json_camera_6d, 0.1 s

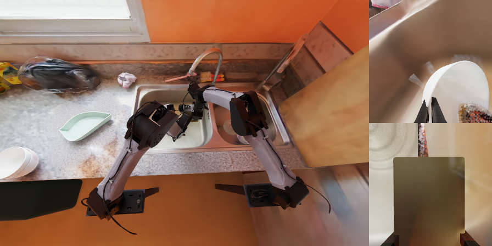R 67 -47 802, -14 42 90, 8 -90 43, 57. L -144 -47 754, -67 -52 53, 72 -29 62, 5. Camera 741, 2 -44 -90
{"right": {"position": [0.067, -0.047, 0.802], "rotation": [-0.988, -0.126, -0.090, 0.075, -0.899, 0.430], "gripper": 0.057}, "left": {"position": [-0.144, -0.047, 0.754], "rotation": [0.167, -0.801, -0.574, 0.725, -0.295, 0.622], "gripper": 0.005}}

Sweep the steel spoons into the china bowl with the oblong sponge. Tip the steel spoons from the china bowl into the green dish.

{"right": {"position": [0.070, -0.044, 0.803], "rotation": [-0.989, -0.123, -0.079, 0.076, -0.897, 0.436], "gripper": 0.016}, "left": {"position": [-0.125, -0.041, 0.758], "rotation": [0.015, -0.850, -0.526, 0.817, -0.293, 0.497], "gripper": 0.000}}
